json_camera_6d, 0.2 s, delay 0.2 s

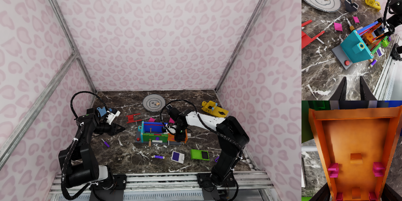R 185 241 893, -1 64 77, 7 -77 64, 71. L -172 171 790, 78 18 60, 60 6 -80, 23. Camera 874, 0 -66 -75
{"right": {"position": [0.185, 0.241, 0.893], "rotation": [-0.998, -0.058, 0.040, 0.070, -0.767, 0.638], "gripper": 0.071}, "left": {"position": [-0.172, 0.171, 0.790], "rotation": [0.182, -0.982, 0.058, 0.602, 0.064, -0.796], "gripper": 0.023}}

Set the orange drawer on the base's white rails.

{"right": {"position": [0.169, 0.244, 0.898], "rotation": [-0.997, -0.056, 0.053, 0.077, -0.756, 0.650], "gripper": 0.030}, "left": {"position": [-0.172, 0.171, 0.790], "rotation": [0.183, -0.982, 0.056, 0.601, 0.067, -0.797], "gripper": 0.023}}
